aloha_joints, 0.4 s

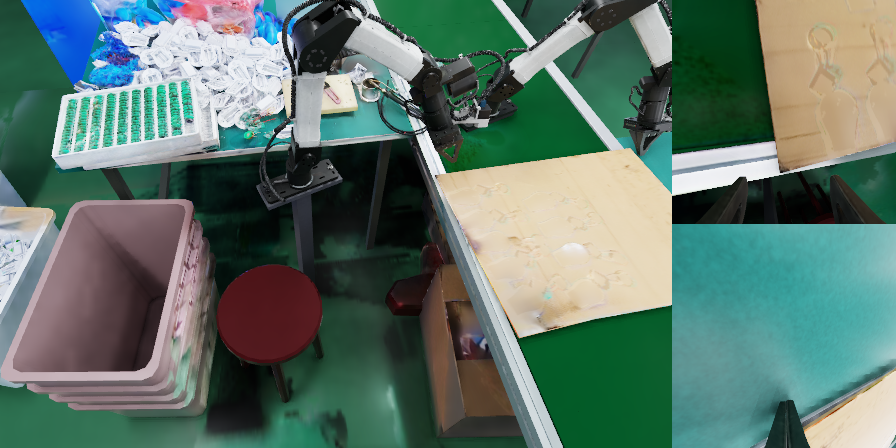R joints -128 123 82 -36 27 -25, -327 -609 13, -48 12 -87, -84 23 49, 0. L joints -106 95 62 -32 13 4, -138 -47 94, -32 -33 -88, -90 41 17, 58. Camera -664 572 818, 51 -29 -81, -47 -88 2
[-1.842, 1.659, 1.080, -0.561, 0.229, 0.067, 0.61, -2.230, 2.154, 1.431, -0.629, 0.471, -0.445, 0.00]

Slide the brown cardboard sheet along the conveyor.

[-1.842, 1.659, 1.080, -0.561, 0.229, 0.067, 0.62, -2.280, 2.058, 1.296, -0.587, 0.467, -0.496, 0.00]
